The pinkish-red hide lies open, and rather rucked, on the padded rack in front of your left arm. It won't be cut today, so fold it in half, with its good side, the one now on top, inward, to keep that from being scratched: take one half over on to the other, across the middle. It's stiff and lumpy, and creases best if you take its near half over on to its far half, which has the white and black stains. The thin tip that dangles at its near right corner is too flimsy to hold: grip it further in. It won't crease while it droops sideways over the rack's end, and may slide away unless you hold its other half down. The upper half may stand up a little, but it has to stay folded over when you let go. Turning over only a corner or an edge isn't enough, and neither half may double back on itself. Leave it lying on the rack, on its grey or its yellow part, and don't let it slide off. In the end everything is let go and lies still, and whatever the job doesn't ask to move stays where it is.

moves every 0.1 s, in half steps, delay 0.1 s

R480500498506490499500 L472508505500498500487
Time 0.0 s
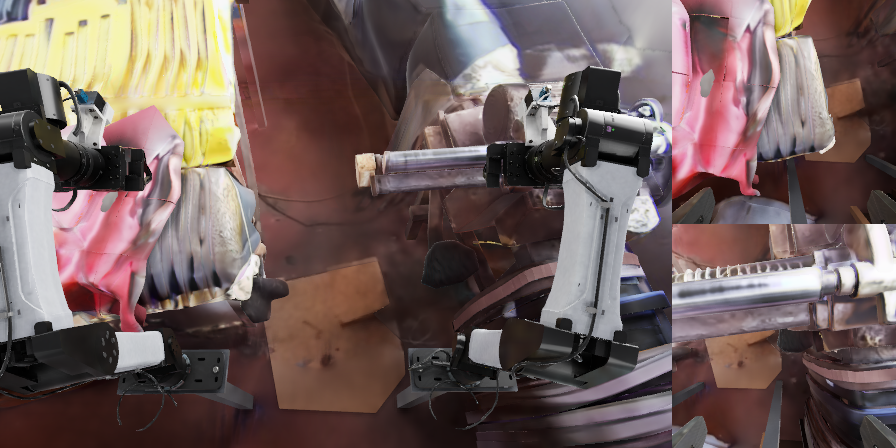C562 R582649350500590544600501498095 L414650349502590544600498499095

R458502498510480497500 L443516509502494500487
R441500495516472497500 L419524516502492500492
R454488498518478496500 L445518517
R456484502520478498500 L450516523504504502487
R450486505522476498500 L444514523506504501487
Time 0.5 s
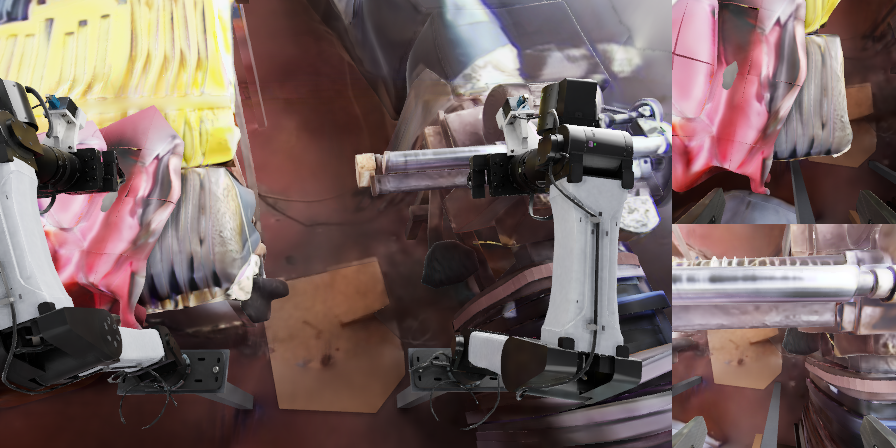C562 R575650349496589546600500509095 L402653349498590543600498508079

R436492504522470498500 L428520523506502501493
R452490504518476498500 L444516519
R454484506520476498500 L448516521506504499486
R448486507522474498500 L442514522508502499486
R434492502522468498500 L426518525508500499493
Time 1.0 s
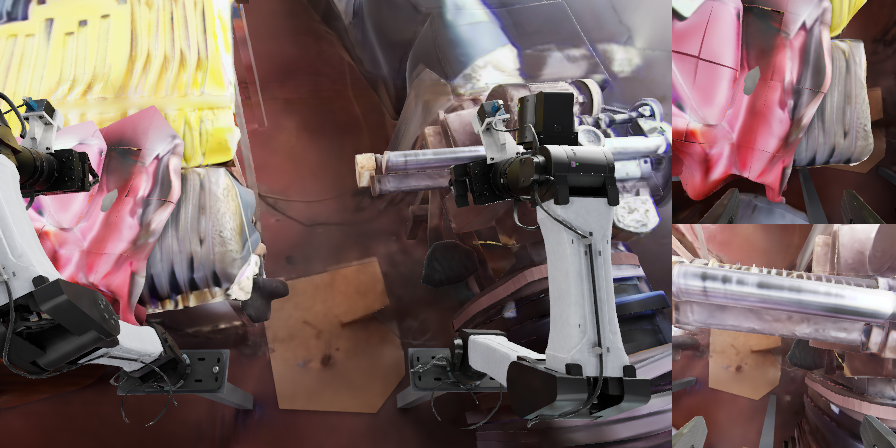C562 R564651348489585552597497526095 L389658351496590543599499511056

R454488502520478498500 L444512521506500501500
R454484506522480498500 L444508525508502503487
R451486509522478498500 L438502526510502503487
R436490506524472498500 L422506527510500503492
R456488506520480498500 L438502524510500503500
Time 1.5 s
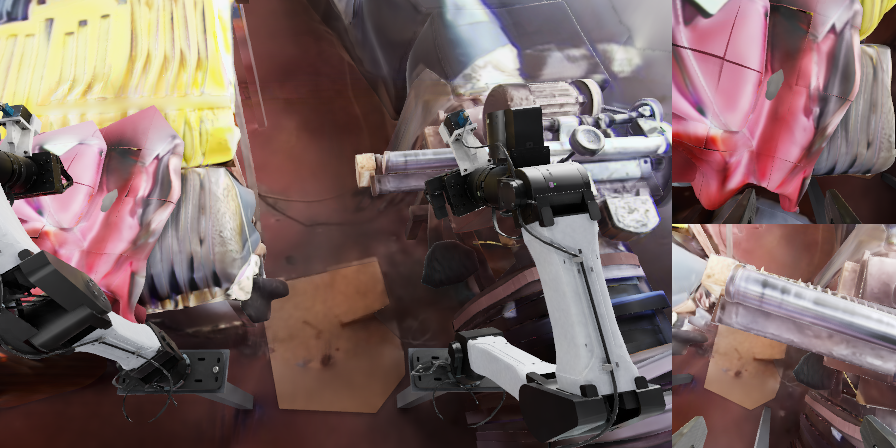C562 R552652347479580556590494543095 L374663353495590543599498516043

R455486508522480498500 L440504526510502503486
R449488509524478498500 L436500526510502503487
R434494506526472498500 L420504530510500503493
R453490508522480500500 L438504522508500503500
R451488511524480500500 L440506522508500503487
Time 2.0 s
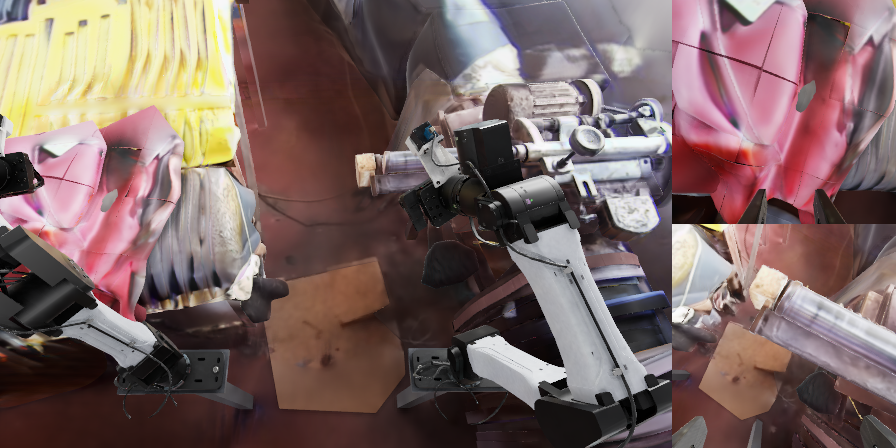C562 R541654346471577557582488557095 L360667356492590543598499520030

R441488514526478500500 L436502524510500503487
R423496509526472500500 L418504530511498505492
R445490511522480502500 L436506522508498503500
R443490513524482502500 L438510522508498503490
R435494514526480502500 L436510522508498503490
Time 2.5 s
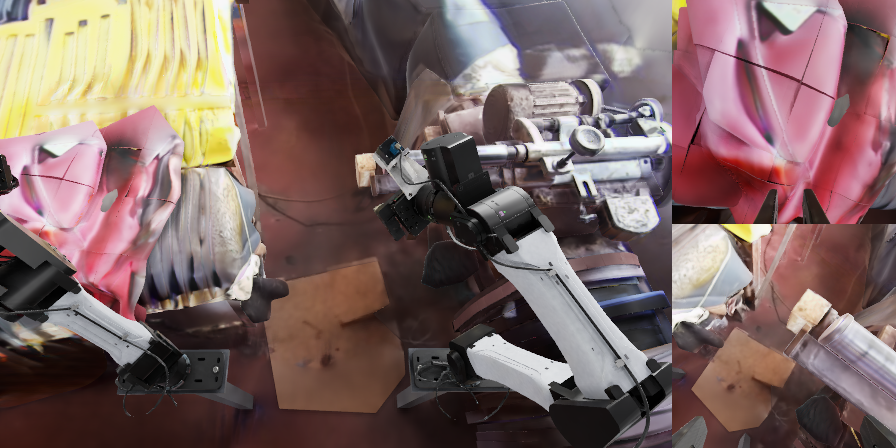C562 R531657346464573559573483566095 L349671358490589544597499524014

R415502510526472502500 L418512526511496505500
R411504514526470502500 L410524524508496503495
R409504519528472501500 L414530524508496501500
R405506519528472501500 L418530526508498501500
R431496516524480504500 L446516521508500501500
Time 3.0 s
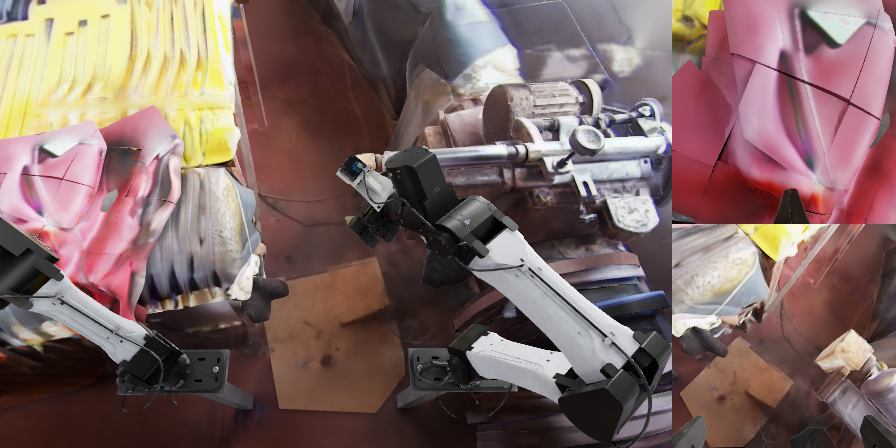C562 R516662346454568557558475577095 L334677361487588545596500529000

R431494518525480506500 L446518521508500503500
R427494517525478506500 L442524522508500503500
R415504512524474504500 L430530525508498503500
R431502510520478504500 L442528520506498501500
R443498511520482504500 L451526515506498499500
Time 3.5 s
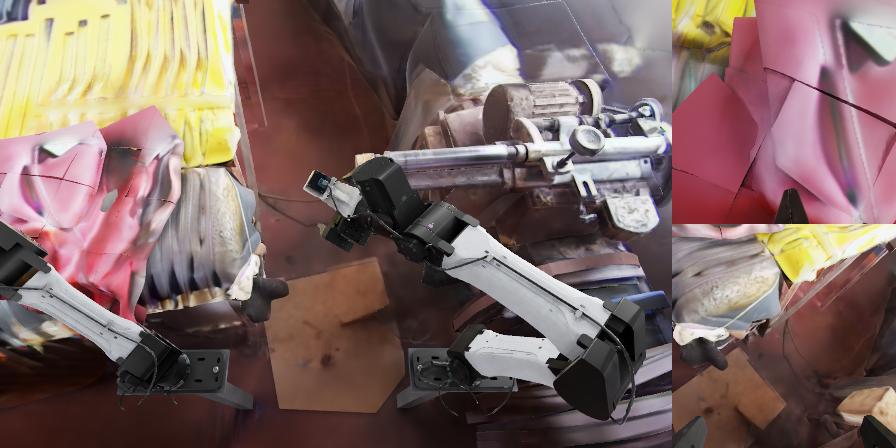C562 R503667346447564555546467583095 L322683364484588546595500532000

R451490513519484506500 L461518514506500501500
R453492508519484506500 L463512515506500501500
R458496506514484505500 L467516513506500499500
R462496504513486505500 L473516511
R464492503511488507500 L480516506
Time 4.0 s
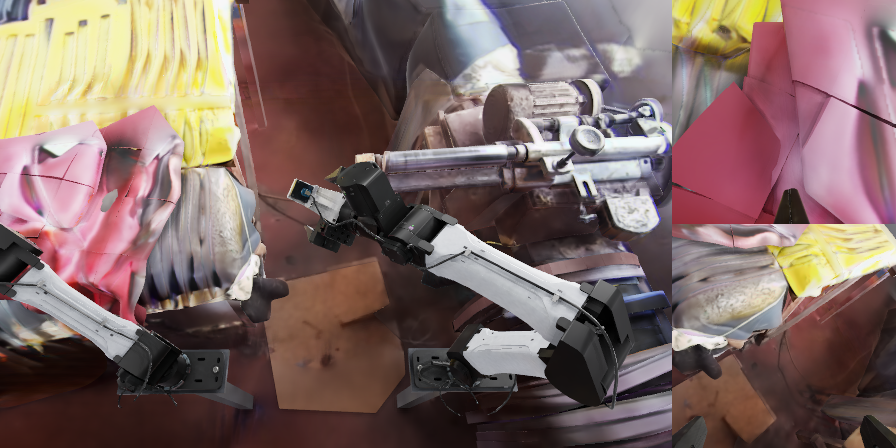C562 R496669348443560555538460583095 L314687366482587546594501534000

R466492501511488507500 L484512505
R470494499509488505500 L485512507504500498500
R470494499509488505500 L488514505
R470494497507488505500 L488514505
R474492496507490505500 L490512505
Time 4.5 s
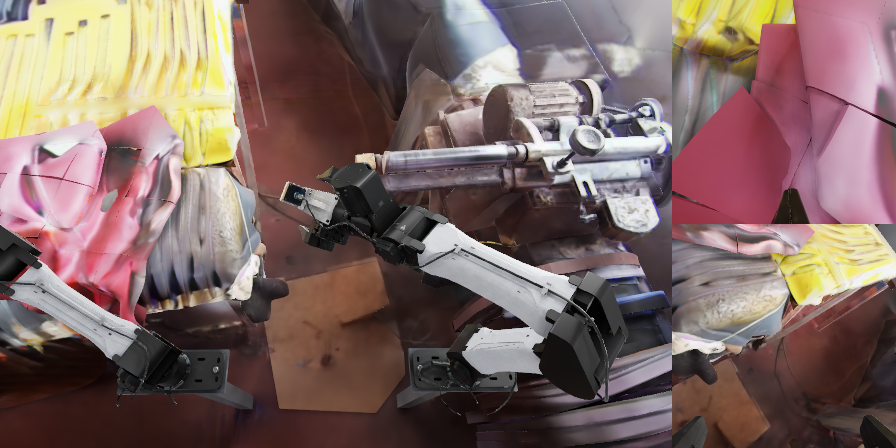C562 R492670349440558555534457583095 L311690366481587546594501535000

R480492496505492506500 L494508503
R484490498505492506500 L502506500
R484492498503494506500 L502506502
R486492497503494506500 L502506502
R486492497503496506500 L500504502
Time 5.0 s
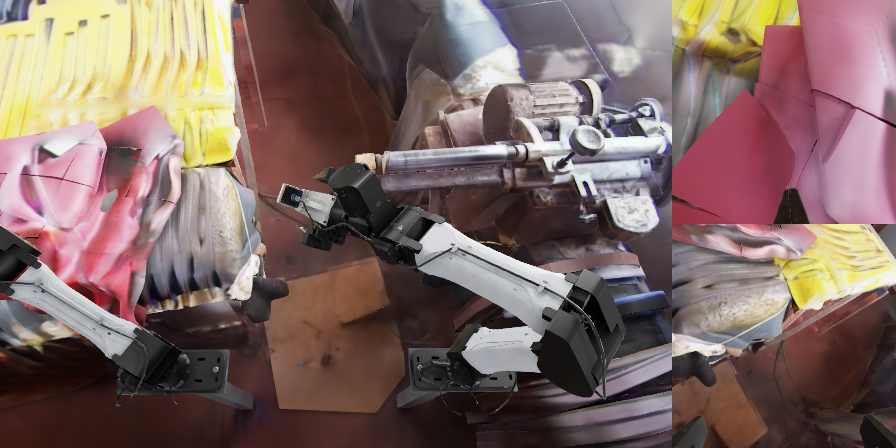C562 R491670348439558554533456584095 L310690367481586547594501535000

R488494497503496506500 L502504502
R492496497
R496498498
hold
hold
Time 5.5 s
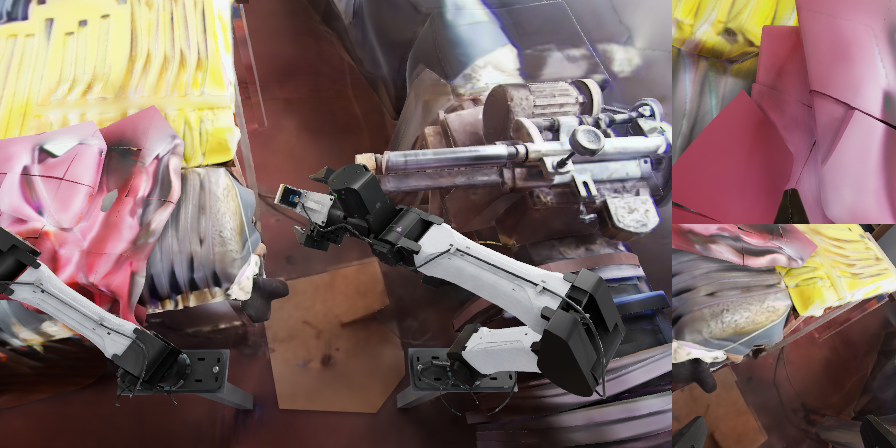C562 R490669348436555554532456584095 L310691367483586548594500535000

hold
hold
R476518502510490499500 L506526499
R452536504518478498500 L510552499
R450538505520478498500 L508546499
R447540509528474501500 L499520510507500511500
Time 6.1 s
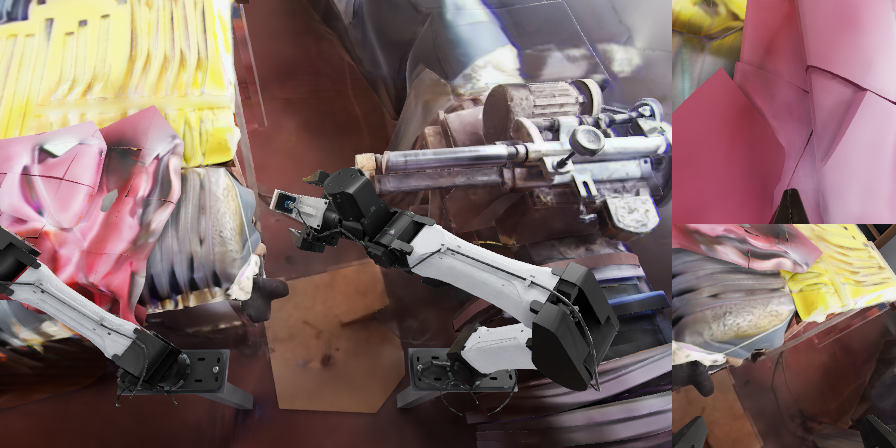C562 R485676348434555551525452584095 L314705364491590543593493535000

R443532513537470507500 L490496519512500521500
R453516512533476509500 L491484515512500519500
R455522512535474509495 L503492514509498515500
R451520515541470510495 L517508514507498509500
R447534517547466512495 L538508515505500506500
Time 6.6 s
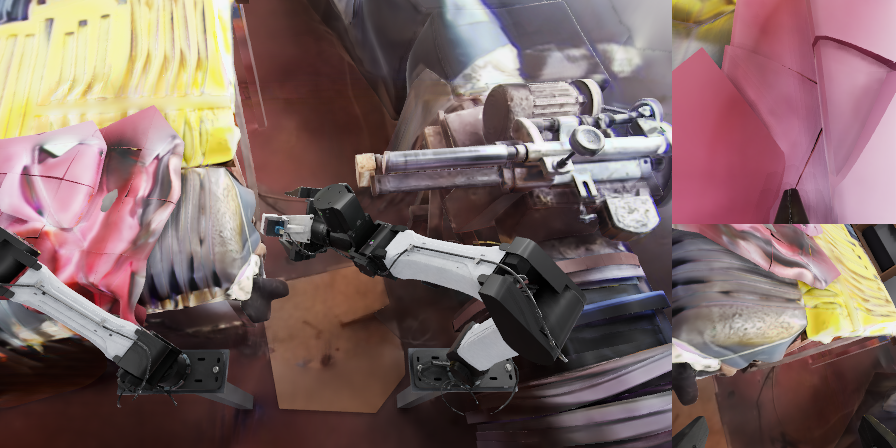C562 R478685349427548548513440579091 L313708365484587547594498535000

R450548519549464509500 L558512515
R452542521551462511500 L576514517
R452530523554462515500 L596516519495502492500
R456524526556462515495 L614518521495502486500
R456524524556460515495 L627520528494504482500
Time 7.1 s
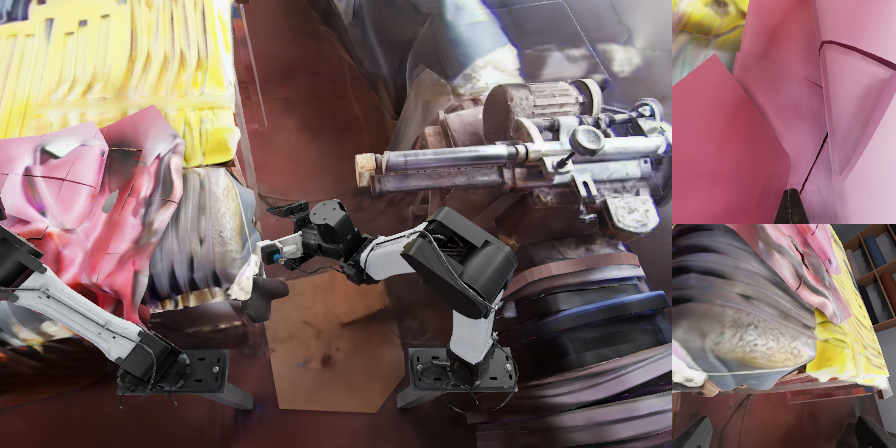C562 R469702350416538539496424565087 L314708364473583549592508538000

R456520524556460515500 L638520533496506478500
R454512528556460517500 L642518541500510476500
R460512526556460515500 L647518545502512474500
R464518523553460513500 L649518548502512476500
R477506516539472510500 L627516544502512476500
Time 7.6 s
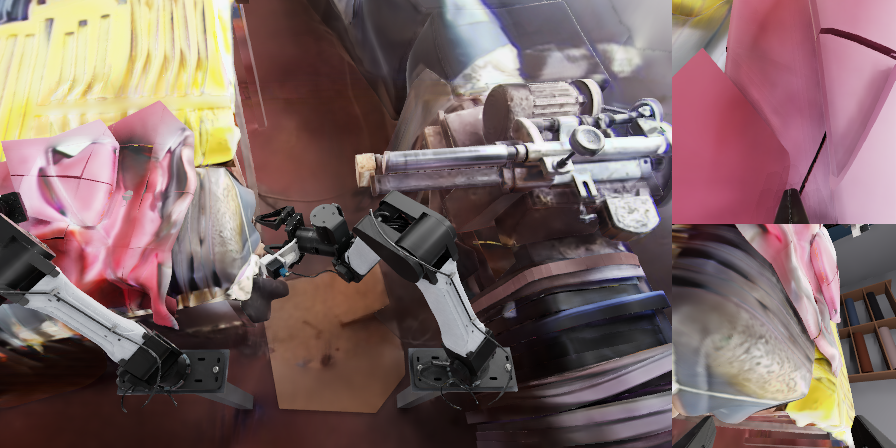C562 R461714354406523524486408536084 L326709364470584545591511540000

R481510514535474509500 L604514540504510478500
R485512511533476507500 L584512534504510478500
R484520518531476505500 L577512529504510478500
R493520515522484502500 L575512529502510478500
R497518512518486500500 L575512529502510478500
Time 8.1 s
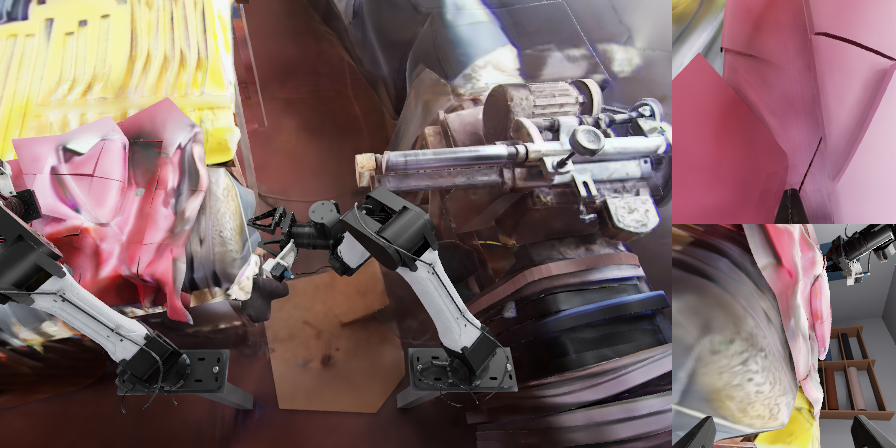C562 R457718355402516514486402517084 L330709365472584545591510540000

R497514512516488502500 L575510529502510478500
R496518516514488503500 L575512529502512478500
R498524516512490501500 L575512529502512480500
R499524516512490499500 L575512529502512480500
R497522514512490499500 L575512529502512480500
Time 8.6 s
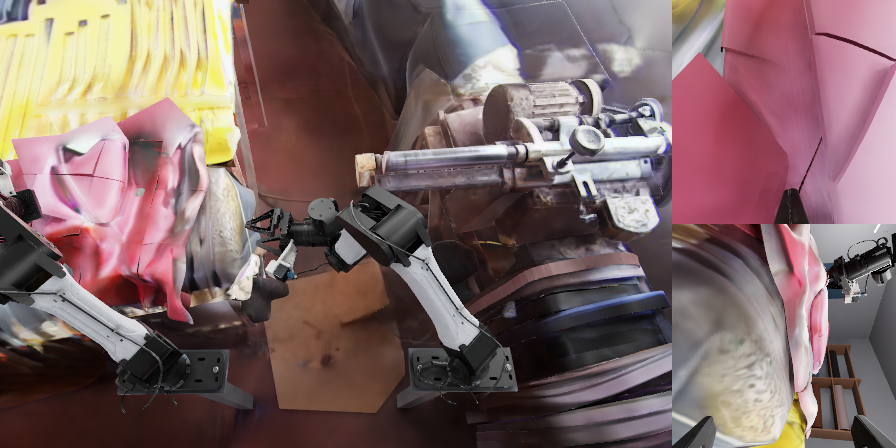C562 R456720355401514507487401506084 L330709365472585545591509540000

R499518514510492499500 L571510528502510480500
R503518514504496498500 L569510528504510482500
R507518511 L567508526504510482500
R507516513 L565508526504512482500
R505516514 L563508526502512482500
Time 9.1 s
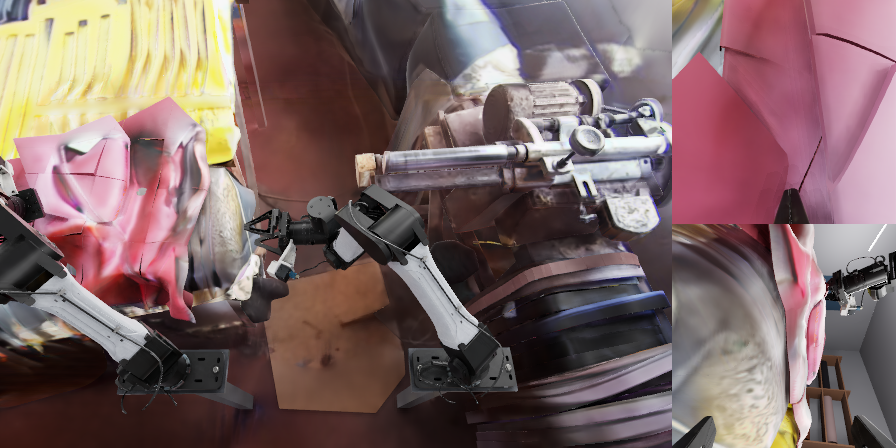C562 R455721355401512502488401499084 L332709365472585545591509540000

R505516514 L563508526502512482500
R505514514496504496500 L561508526504512482500
R505512508 L561508526504512482500
R502506504 L561508526504512482500
R500504502 L561508526504512482500
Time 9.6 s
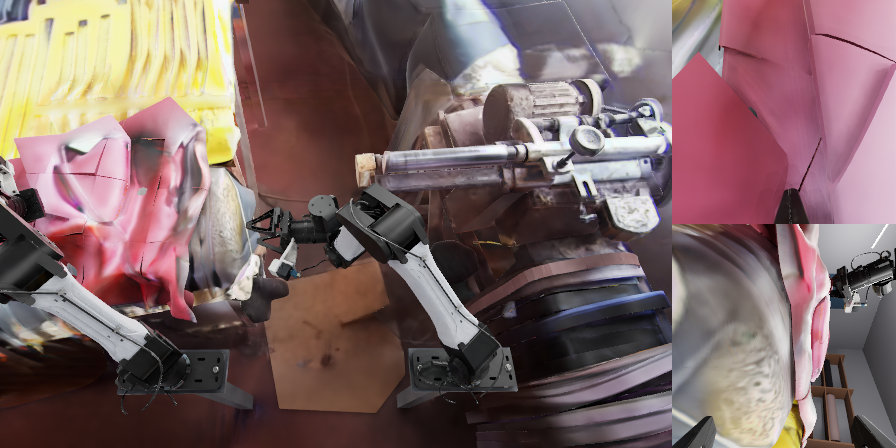C562 R456723357401514503486401501084 L332710366472585545591508540000

R498500502 L561508526504512484500
L561508526504512484500
L561508524504510482500
L561508524502512482500
L561508524502512482500
L561508524504512482500
L559506527504512484500
R500500500 L500500500500500500500
hold
L504502502
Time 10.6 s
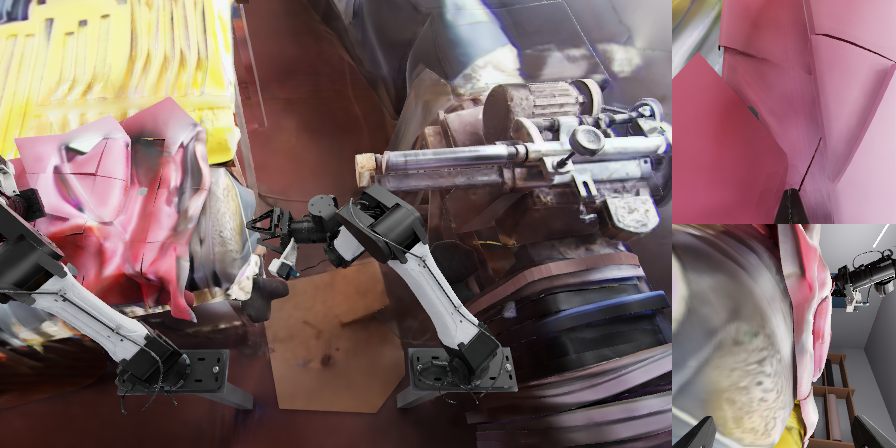C562 R456723357401514503486401501084 L332710366472585545591508540000

L506502501
L490498527503504494500
L475492553507508489500
L471492557509510489500
L466492567511510493500
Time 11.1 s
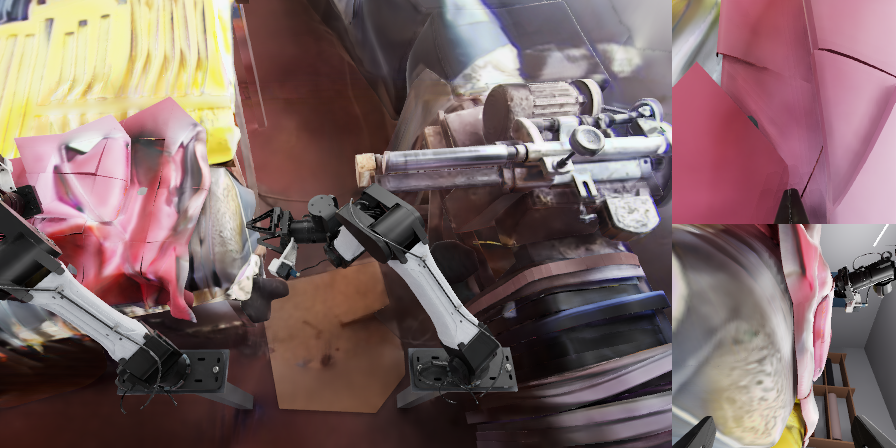C562 R456723357401514504486401501084 L331709368477587544592505539000

L452490587518510498500
L450488589522510504500
L441492604525508510500
L438496610524504516500
L442500614522502518500
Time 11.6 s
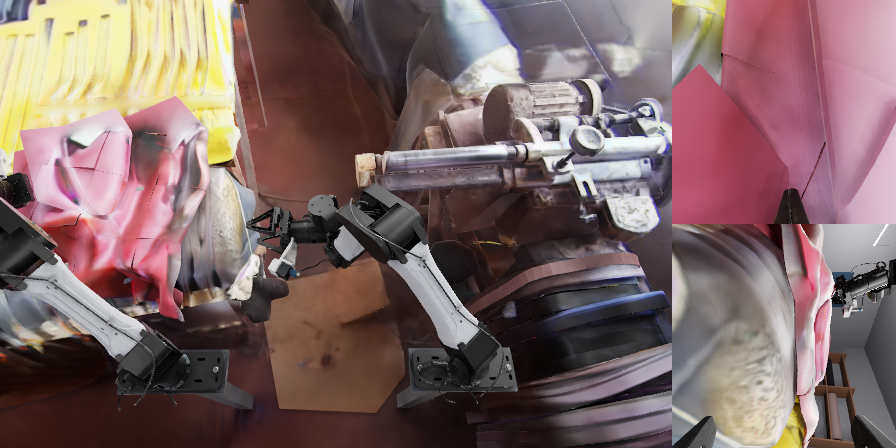C562 R456723357401514504486401501084 L327709375487588546593495536000

L450506611522502520500
L480508586518500518500
L500510568514500517500
L525512554511500515500
L546514546511502513500
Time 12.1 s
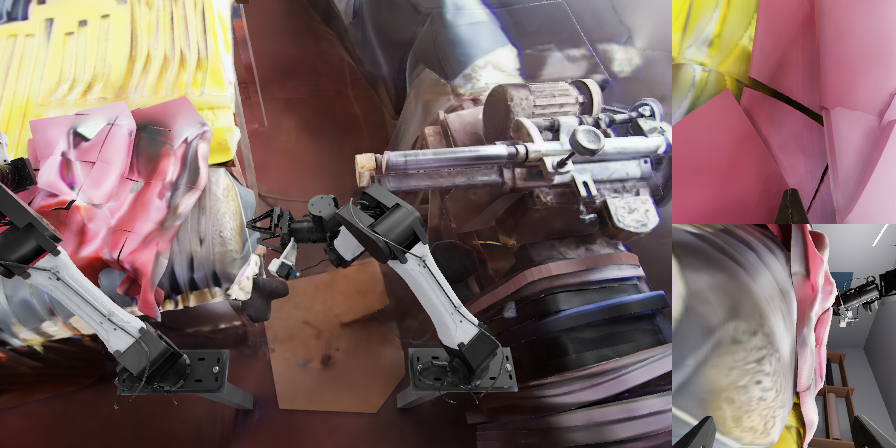C562 R456723357401514504486401501084 L324710387484585551593496536000

L568514542509502509500
L588518540506506503500
L610520540504510496500
L624526539503512492500
L636530532501512486500
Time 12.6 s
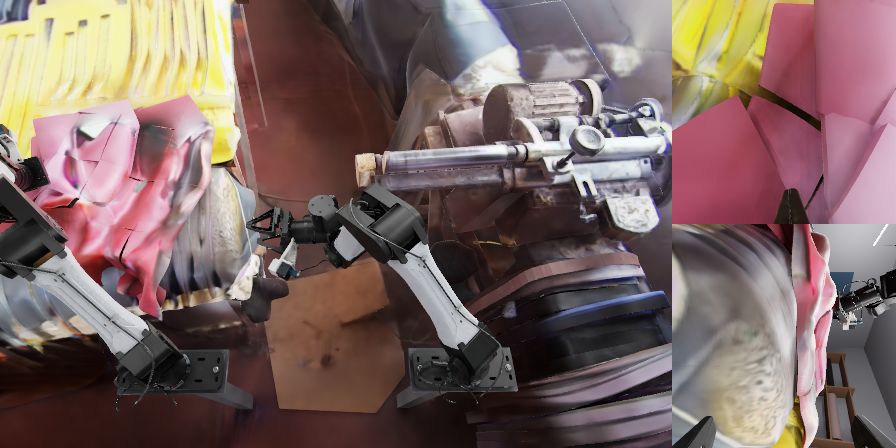C562 R456723357401514504486401501084 L329709390470579554591507540000

L641536523499512484500
L636540515494512480500
L623544509492510481500
L613546504490508479500
L590542498490508481500
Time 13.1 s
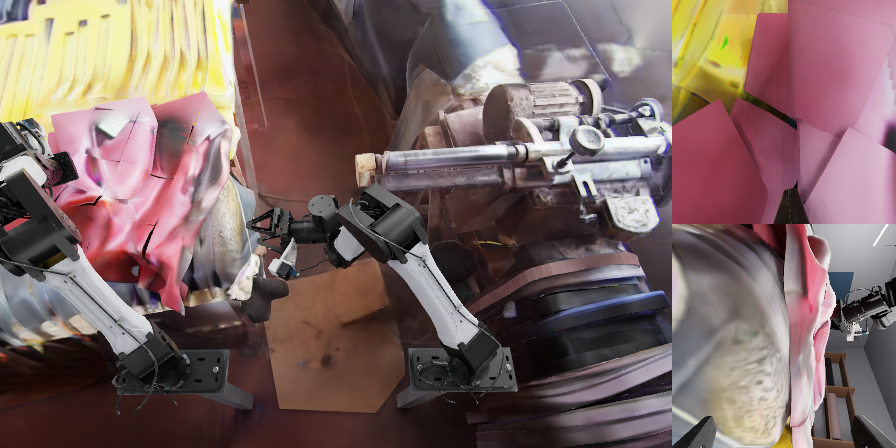C562 R456723357401514504486401501084 L342709393470576557592507539000

L578542495488510479500
L572542493488510479500
L562540494488512479500
L554538493488512479500
L548536494488512481500
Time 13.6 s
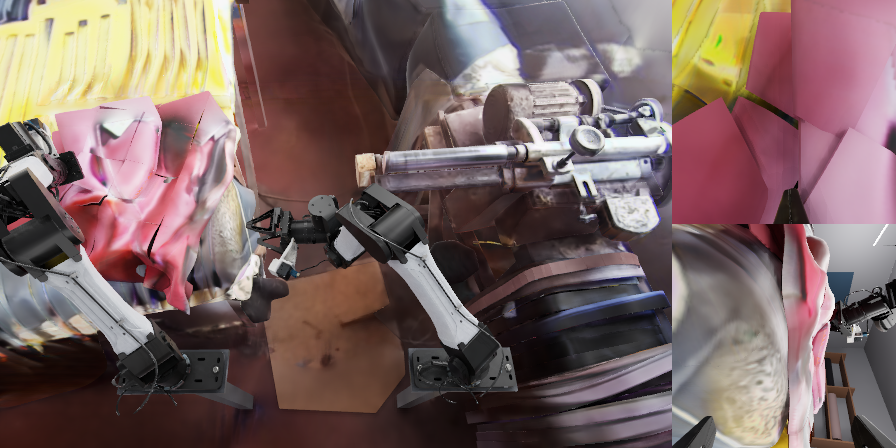C562 R456723357401514504486401501084 L343709394469576558591506540000

L542536494488512481500
L536534495488512481500
L530534495490512481500
L526534496490512483500
L526534494490510483500
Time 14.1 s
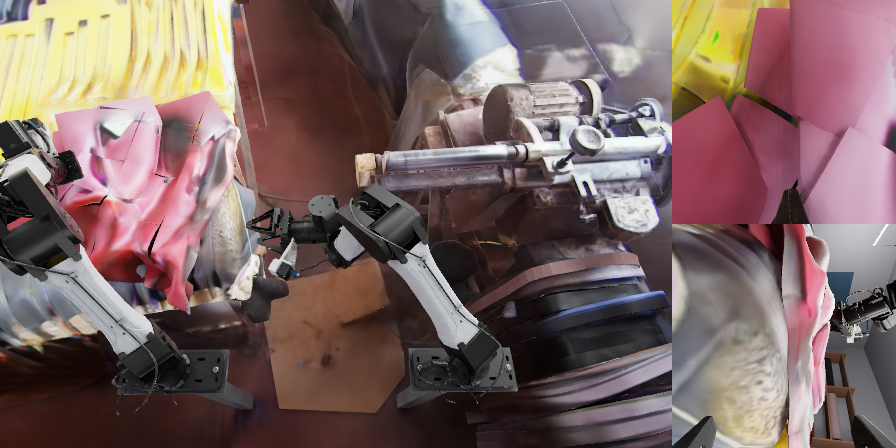C562 R456723357401514504486401501084 L344709394472578556592505539000

L526534494491510485500
L526534494493508487500
L526534494493508487500
L526534494493508487500
L526534494493508487500
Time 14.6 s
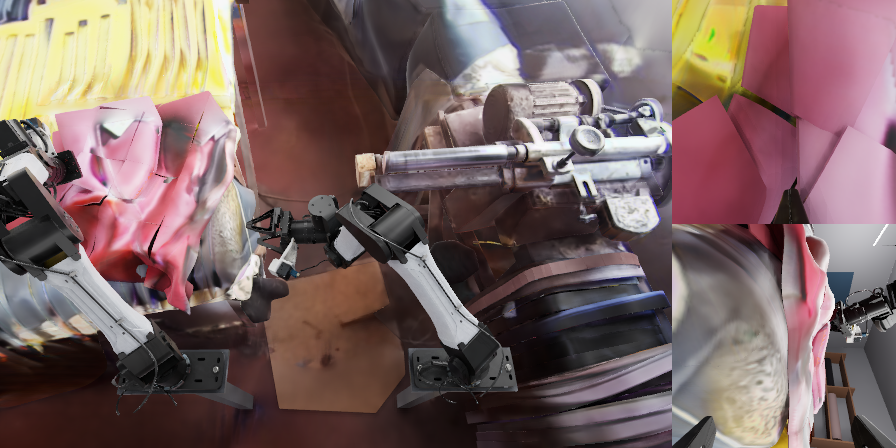C562 R456723357401514504486401501084 L344709394474578556592504538000

L524532494493508489500
L522530496493506491500
L522530496493506493500
L522530496493504493500
L522530496493504493500
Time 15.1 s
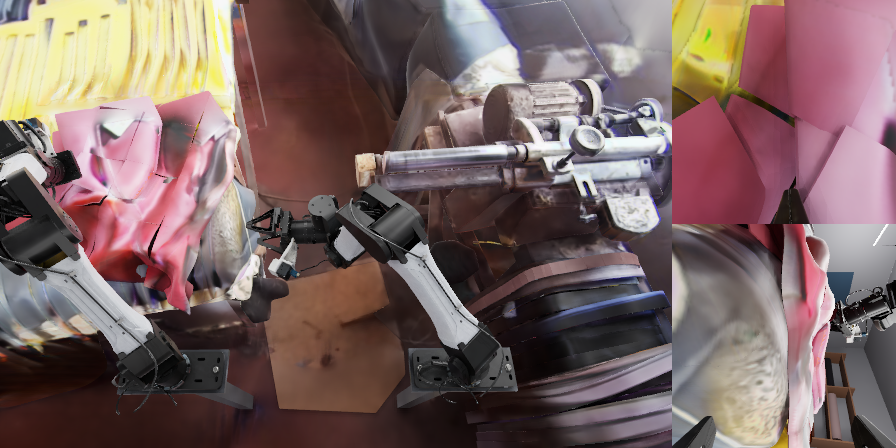C562 R456723357401514504486401501084 L344709394475579557593503537000

L522530496493504493500
L522530496493504493500
L522530496493504493500
L522530496493504493500
L522530494493504493500
L522530494493504493500
R499498510500500502494 L539530488493504493500
R500494518500500502494 L554532479493504493500
R498490526500500504491 L572532471493504493500
R497484534501500506494 L587534464491504489500
R498482538501500506492 L603536458485504485500
R497486534501500506495 L608538454482504484500
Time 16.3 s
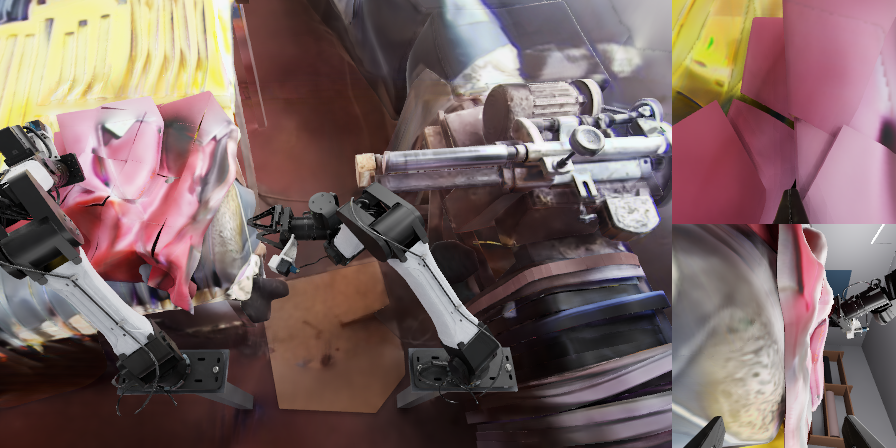C562 R456722361401512505488401500072 L346709393472574561593504537000

R497488530499498506492 L608540452480504484500
R499490528498498504494 L602542450480502484500
R498490522 L588542454480502484500
R499490516 L573544459480500484500
R497492508 L559544464480500484500
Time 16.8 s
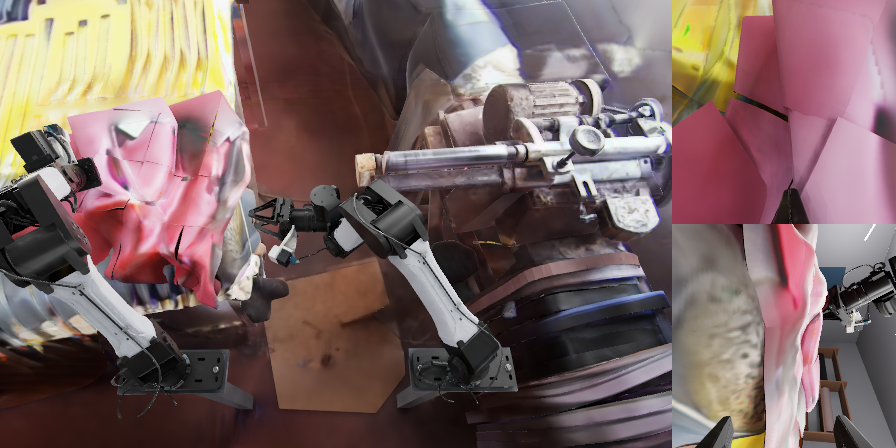C562 R456721366401509506491400500063 L356708390473574562593504536000

R498496504 L543542468480500484500
R499496506 L533540469480502484500
R499494506 L527538471480502484500
R499494506 L524538474480502484500
R499496506 L518536474481502486500
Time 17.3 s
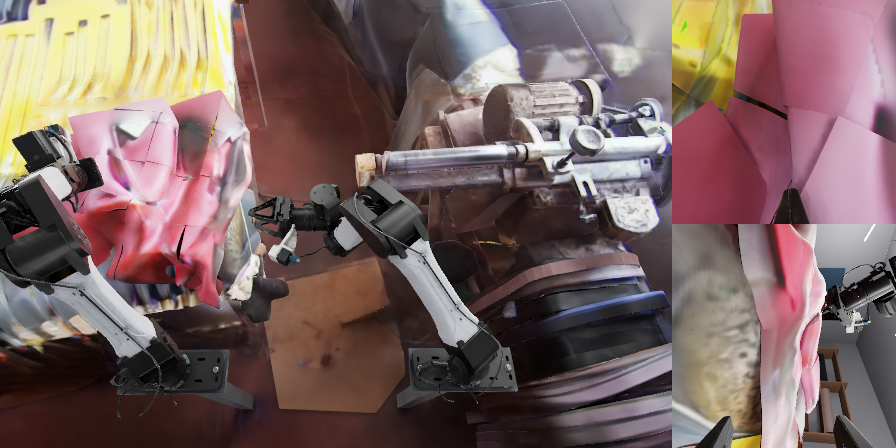C562 R455720366401509505491400500063 L357708390474575561593503536000

R500498504 L512534477483502486500
L506532477485502487500
L506532479487502489500
L506532479487500493500
L506530479487500495500
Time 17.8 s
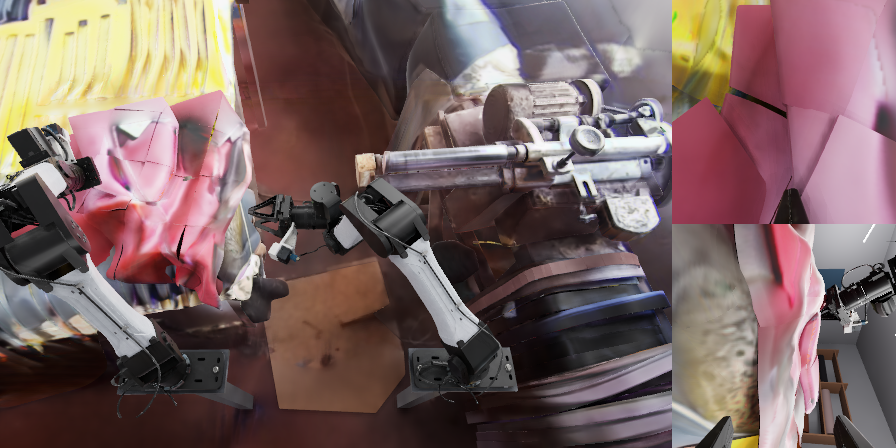C562 R455720366401509505491400501063 L357709390478577559594501535000

L506530479487498495500
L506528479487498495500
L506528479489498495500
L506528479489498495500
L506528479489498495500
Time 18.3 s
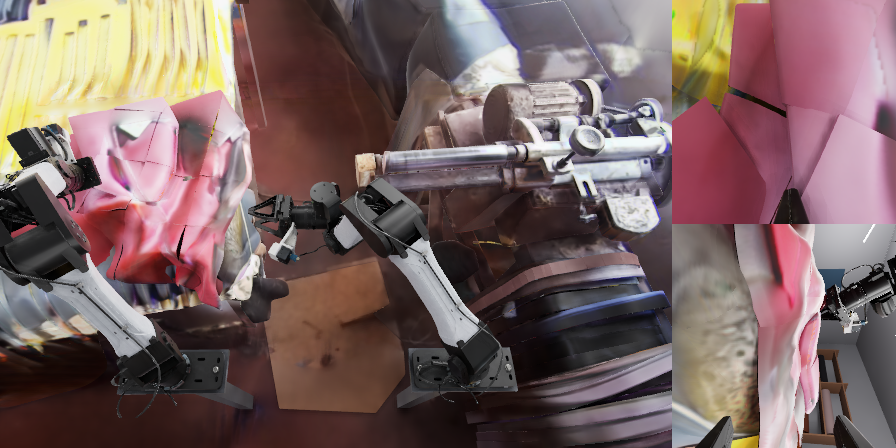C562 R455720366401509505491400501063 L357709390478578559594500534000

L506528479489498495500
L506528479489498495500
L506528479489498495500
L506528479489498495500
L506528479489498495500
L506528479489498495500
R479502510500498502500 L506528479489498495500
R460506520 L506528479489498495500
R442506523500496504500 L506528479489498495500
R439508518496494502500 L506528479489498495500
R440508504496494500500 L506528479489498495500
R443510495494494499500 L506528479489498495500
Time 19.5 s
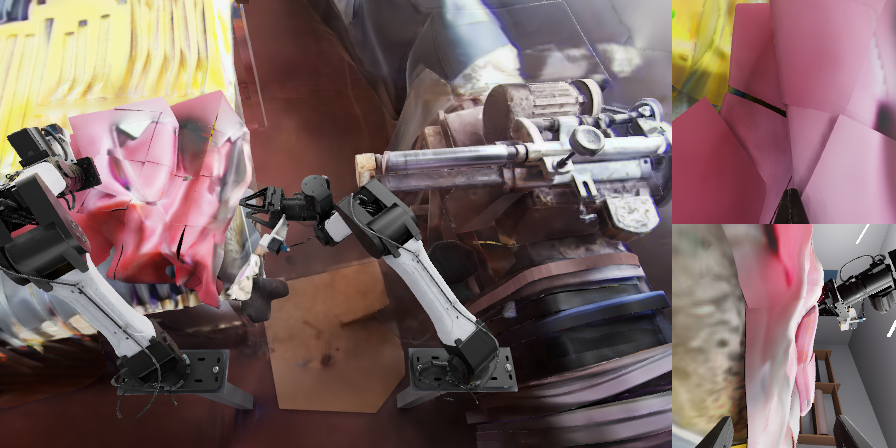C562 R448720373400505504495400498063 L357709390478578559594500534000

R455508490494496499500 L506528479489498495500
R461508492494496499500 L506528479489498495500
R467498493 L506528479489498495500
R467490495 L506528479489498495500
R465482493498500498490 L506528479489498495500
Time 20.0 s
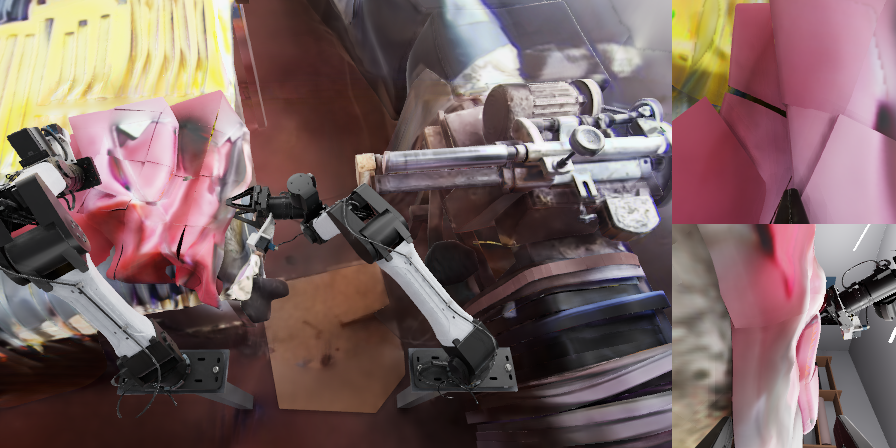C562 R441720373400505500495400500063 L357709390478578559594500534000

R461476492498500500490 L506528479489498495500
R455474492500500500487 L506528479489498495500
R441464491504500504492 L506528479489498495500
R431456492509502505490 L506528479489498495500
R425448491511502509494 L508528479489498495500
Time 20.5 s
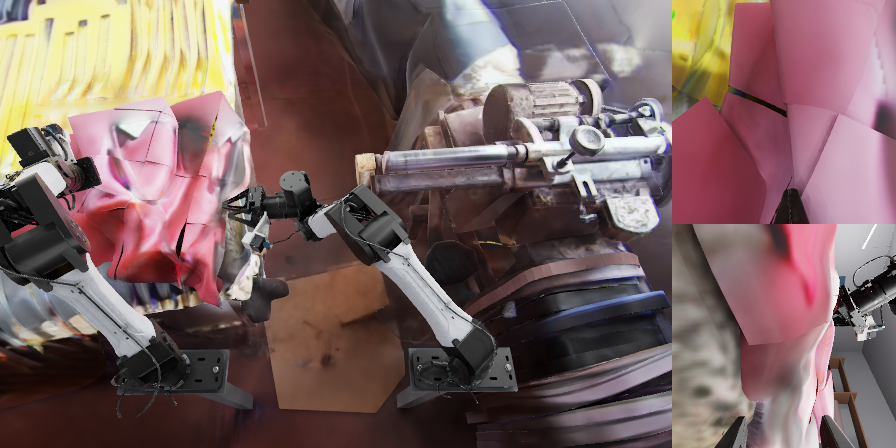C562 R438723373400509498491401506044 L357709390478578559594500534000

R429444491513504511460 L508526479489498495500
R431440490517508512460 L508526479489498495500
R426426485521510514475 L508526479489498495500
R429428489521512514477 L508526479489498495500
R432430486521512512478 L510526479489498495500
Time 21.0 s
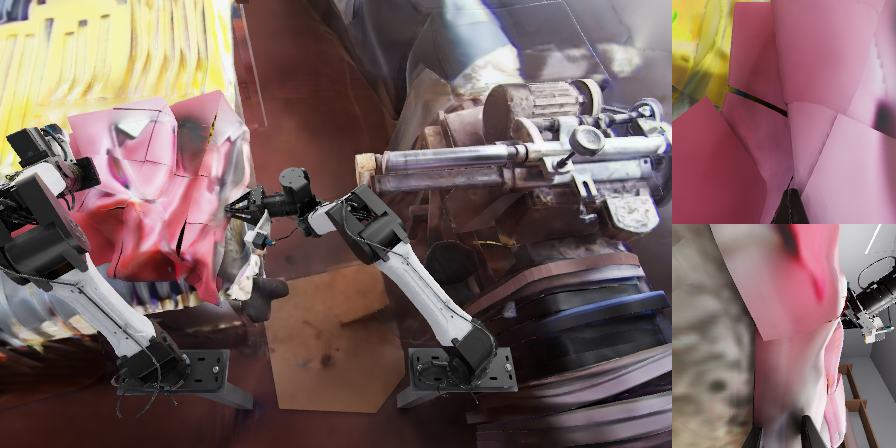C562 R438725373401511494489401510023 L356709390478577559594501535000

R432430486521512514478 L510526479489498495500
R433422488509512513490 L510496481487500495500
R431414488495514514490 L508466483487502495500
R431412490493514515490 L509458485487502495500
R431404490481514516490 L514436497490504497500
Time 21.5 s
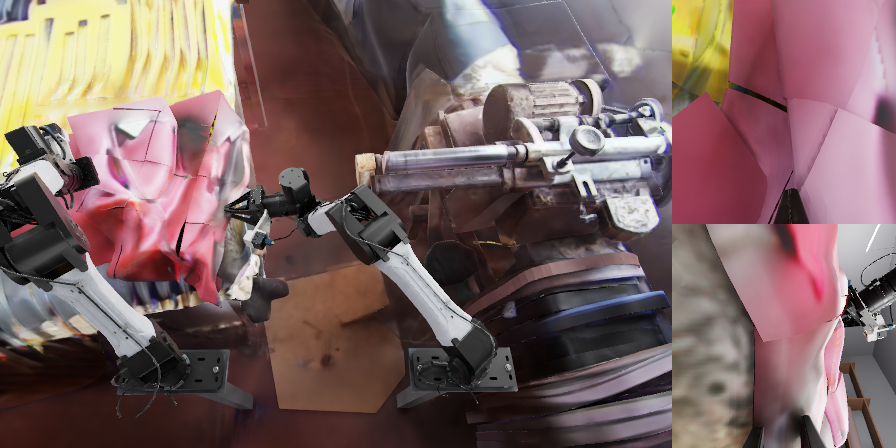C562 R438725373401511494489402513022 L357708389479580556594500534000

R431396492473512517490 L521414508496506498500
R431390494465512517490 L541408526496516500500
R438384498461512518490 L552408539494522505500
R448388503459510518490 L549412552497522510500
R455388508457510518490 L549430552497520510500
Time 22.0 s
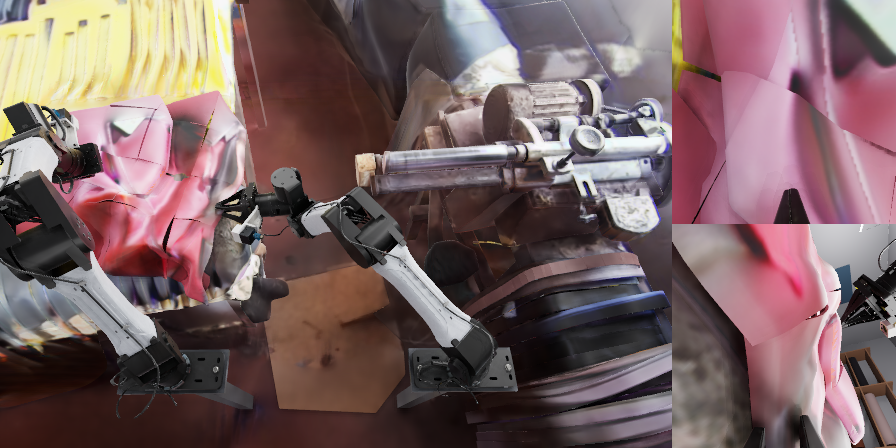C562 R433720373400508495491407535021 L370699392494587548597495522000

R461396508463510515490 L526448540499512512500
R465402511463510513490 L512446541501510516500
R469408513465510513490 L502436546506508520500
R469408515465510511490 L499430552510508521500
R471416513475510510490 L488434545514504523500
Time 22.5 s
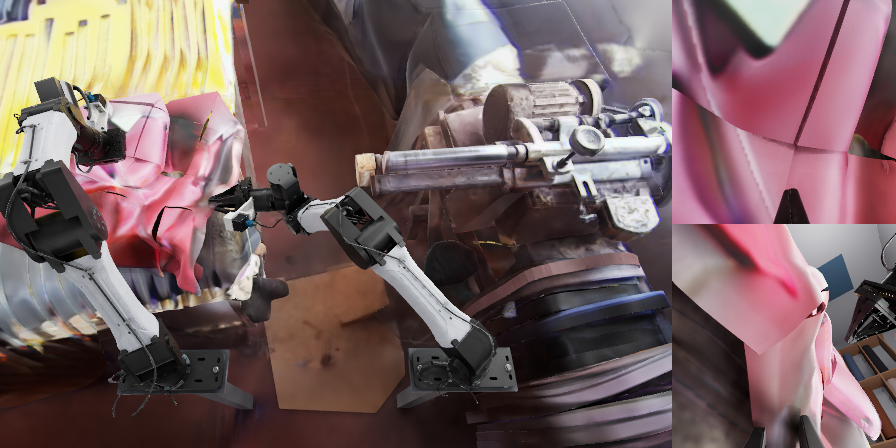C562 R430714374400504495494416554020 L384698397505592539599491508000

R473422511477510510490 L480438540514502523500
R475426510479510510490 L473442539514500521500
R475428512481510510490 L470440545516500523500
R477430510483510508490 L472440545518500522500
R479434510485510507490 L472440541518498522500
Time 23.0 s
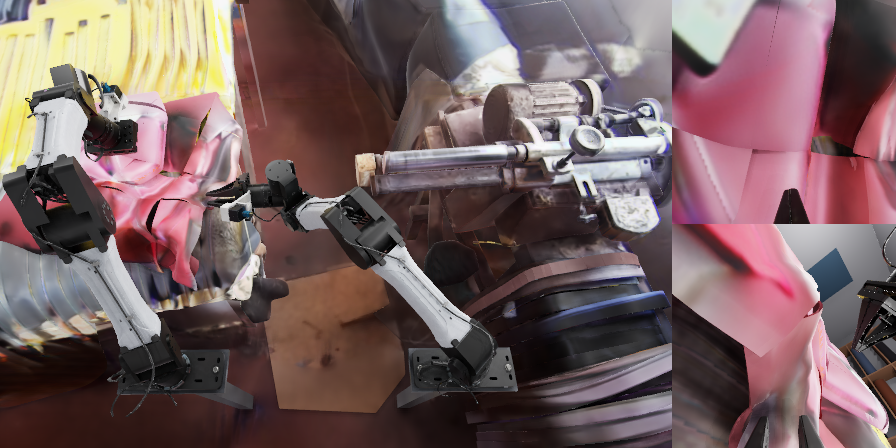C562 R429711375400502495495421562020 L389697400508593535599490503000

R479436510485510507490 L468442541520498522500
R479436510485510507490 L464442542520498522500
R479436510483510508490 L464442544520498522500
R479438510485508507490 L464442544520496522500
R479440508487508507490 L462444540522496522500
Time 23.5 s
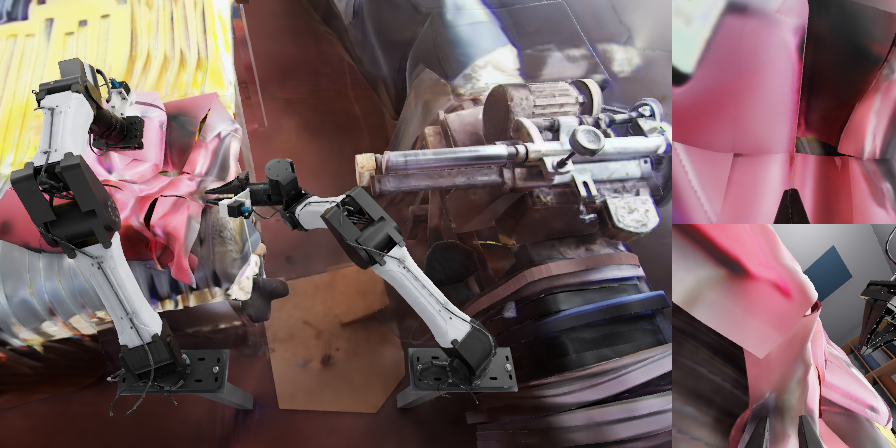C562 R429710376400501496496425566020 L393696401510594533599490499000

R481442508491508507490 L457446536522494522500
R480444506493508507490 L451446535522492522500
R480444506495508507490 L449444537524492522500
R482446506497508506490 L449444537524492524500
R484450505499508506490 L449444539524492524500
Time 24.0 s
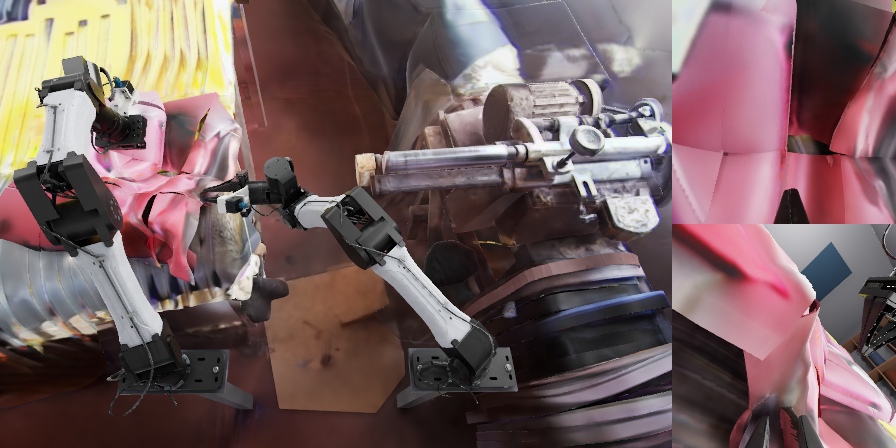C562 R428709377400501497497429570019 L394696401510594532599490498000

R488454505503506506490 L451448537524492522500
R494460505505504506490 L459454532522494518500
R498466504509500507490 L472464523517496512500
R502472502511500507490 L481470514513498509500
R502474502511498507490 L487472509511498505500
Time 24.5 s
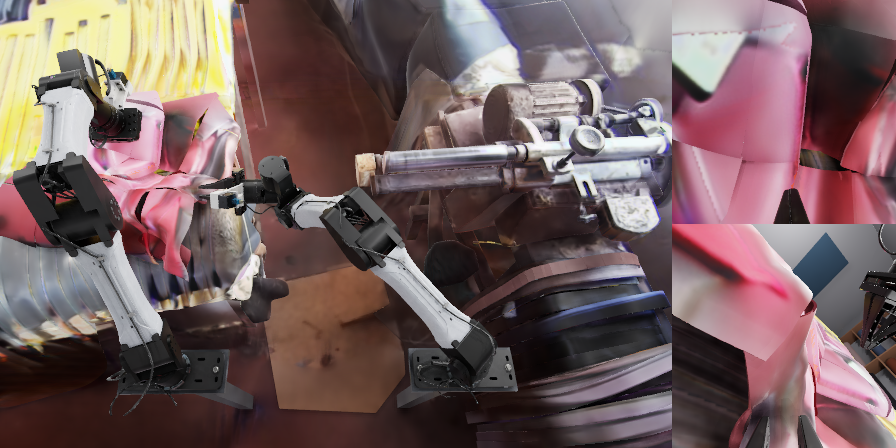C562 R426706377400502500499432573019 L389693406502592538600498500000

R502476500511498507490 L494476505508500503500
R502478500511498507490 L500486502
R502478500511498507490 L504496500
R502480500511498505490 L504508496
R502482500509498505490 L504512496
